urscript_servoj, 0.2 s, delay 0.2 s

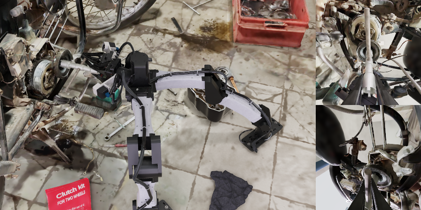R joints 47 146 139 29 6 88, 497 198 397, 70 60 38, 29 25 -92, 10. L joints -35 88 78 7 -68 -88, 416 209 396, 84 55 -1, 5 -6 100, 24. Camera -414 596 1261, 50 -40 -76, -63 -78 0
servoj([0.8189, 2.5425, 2.4192, 0.5101, 0.1056, 1.5316]) # right
rq_move(228) # right
servoj([-0.6124, 1.5392, 1.3578, 0.1271, -1.1869, -1.5329]) # left
rq_move(189) # left

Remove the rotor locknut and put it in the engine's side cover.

servoj([0.8187, 2.5474, 2.4330, 0.5019, 0.1253, 1.5327]) # right
rq_move(255) # right
servoj([-0.6071, 1.5430, 1.3642, 0.1194, -1.1855, -1.5339]) # left
rq_move(148) # left
